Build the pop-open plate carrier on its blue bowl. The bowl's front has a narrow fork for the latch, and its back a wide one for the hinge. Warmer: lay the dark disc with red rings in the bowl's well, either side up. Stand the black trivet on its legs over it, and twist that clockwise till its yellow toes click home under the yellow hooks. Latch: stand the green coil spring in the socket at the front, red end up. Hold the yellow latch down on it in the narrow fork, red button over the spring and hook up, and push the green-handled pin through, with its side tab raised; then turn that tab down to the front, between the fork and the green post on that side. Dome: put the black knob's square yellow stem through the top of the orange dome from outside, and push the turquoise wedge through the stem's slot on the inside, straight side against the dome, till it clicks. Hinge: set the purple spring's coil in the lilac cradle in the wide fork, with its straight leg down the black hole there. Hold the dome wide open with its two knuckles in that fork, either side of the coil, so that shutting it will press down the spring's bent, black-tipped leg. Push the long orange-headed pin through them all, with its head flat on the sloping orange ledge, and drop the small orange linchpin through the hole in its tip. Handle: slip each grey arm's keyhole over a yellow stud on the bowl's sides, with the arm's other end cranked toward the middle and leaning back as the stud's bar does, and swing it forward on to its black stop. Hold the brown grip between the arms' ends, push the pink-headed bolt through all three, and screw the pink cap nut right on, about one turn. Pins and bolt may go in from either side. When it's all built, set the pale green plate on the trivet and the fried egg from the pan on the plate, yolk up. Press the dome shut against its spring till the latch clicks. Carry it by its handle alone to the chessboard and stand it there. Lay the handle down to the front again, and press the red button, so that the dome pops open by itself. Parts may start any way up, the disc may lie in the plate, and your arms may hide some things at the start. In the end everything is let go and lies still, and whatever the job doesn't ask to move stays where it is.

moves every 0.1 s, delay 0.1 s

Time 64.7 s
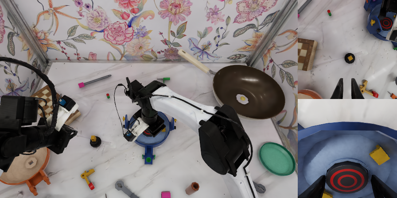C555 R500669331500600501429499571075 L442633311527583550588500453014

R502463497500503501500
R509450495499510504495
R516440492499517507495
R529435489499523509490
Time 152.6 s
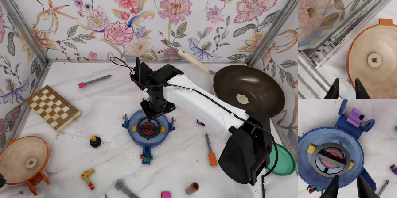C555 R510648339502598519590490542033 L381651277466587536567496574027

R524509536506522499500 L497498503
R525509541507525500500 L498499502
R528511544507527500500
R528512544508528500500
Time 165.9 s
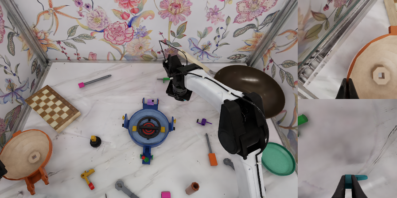C555 R538664373514592536593500464012 L382651288477586544578489562004

R475471486504479503490 L532471520500511501496
R474470483503479504490 L531472520500508501496
R473469483504479504490 L529473520500507501496
R471469481504479504490 L529475521501505501496
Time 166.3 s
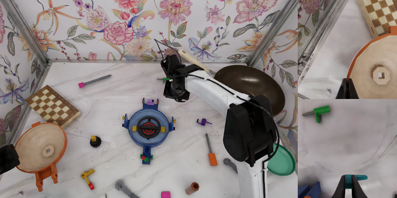C555 R531658369505592540599502483012 L396645297485587547589491545004

R469469479504479504490 L528475521501504501496
R469471479504479504490 L527475522502504501496
R467471477504479504490 L526475523502504502496
R467471475504479504490 L527477525502504502496
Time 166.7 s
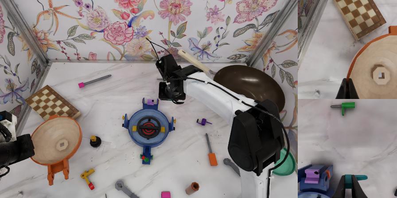C555 R523653364497591542600503500012 L406641303489587547593492536004

R467472475504480504490 L527479525501504502496
R465472474504479504490 L527481526502505502496
R464472473503479504490 L527483527502506502496
R465473473503480504490 L526484527503507502496
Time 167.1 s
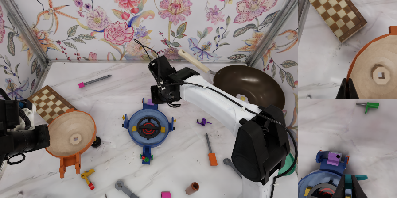C555 R513648357488590542598504518012 L417639310493588546597495525004

R464473471503480504490 L522488527504509502496
R464471469503479504490 L518492526505511502496
R465470470503480504490 L515494525506511502496
R465469469503480505490 L509499521506509502496
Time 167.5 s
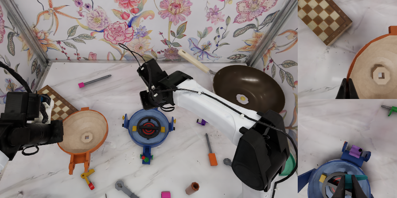C555 R502645350479589540593505536012 L426640314497590544599496514004

R464468470504480505490 L504503517506507501496
R466468471504480505490 L500507513505504501496
R465467470504479505490 L501505510504503500496
R465467469504479505490 L501499510504502500496
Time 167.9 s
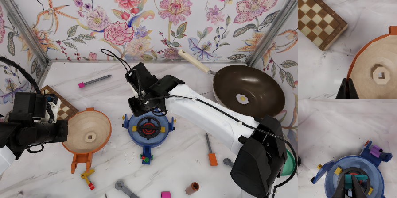C555 R491642342472588538585505553012 L427643317498589546600498509004

R468469471503480505490 L501494510505502500496
R467471470503479505490 L500493510505502500496
R467473469502478504490 L500493508504502500496
R472478473502480504490 L500494507503501499496
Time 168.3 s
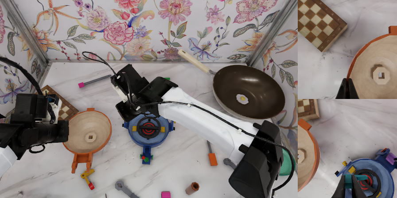C555 R480635334463586535574505567012 L427644318498588547600498508004

R470483471501478503490 L500494506503501499496
R471491471501477502490 L500495505
R476494476500480501490 L500495505
R477497477500480501490 L500496503
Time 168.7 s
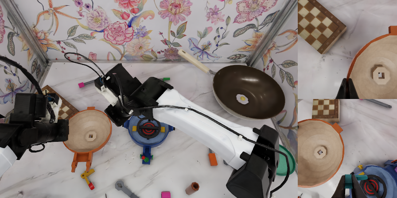C555 R471630328454584530560504580012 L427643319499588548600498506004

R480498479500481501490 L500496502
R481498480500481501490 L500496502
R485498482499484501490 L500497502
R486498483499484502490 L500497501
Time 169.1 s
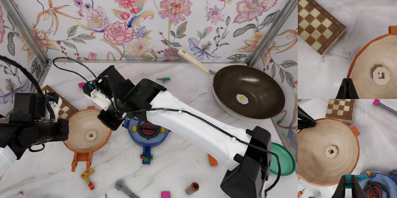C555 R466629323450583524547502588012 L427643319499587549600497506004

R488499485499484502490
R488499485499484501490
R488499485500484502490
R490499485499486502490
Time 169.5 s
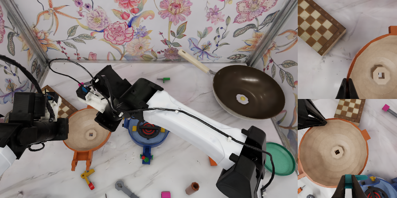C555 R462629321447583519536501593012 L427642319499587549600497506004

R492502486500482502490
R492505488500477502490
R493505490500481502490
R494503490499486502490
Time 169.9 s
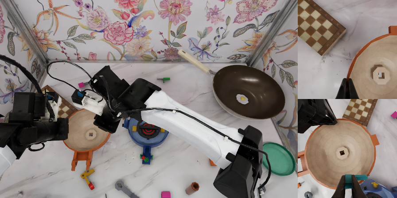C555 R460630319445582513522500597012 L427642319499587549600497506004

R498499493498491502490
R499497494498494502490
R499498495498495502490
R499498495497496502490
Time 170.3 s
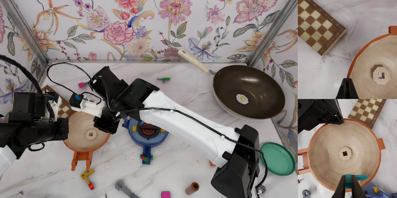C555 R459630318444582510515499599012 L427642319499587549600497506004

R499499496498497501490
R500499497
hold
hold
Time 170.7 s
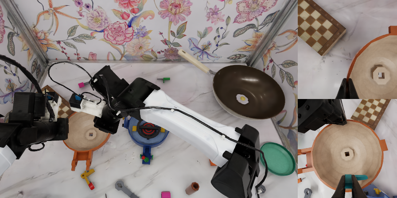C555 R459630317442581507513501599012 L427642319499587549600497506004

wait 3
L501500502
L502501504501500500496
L502502503
L501503503
L501504503
L501505503
L501506503
L501507503
L501509502
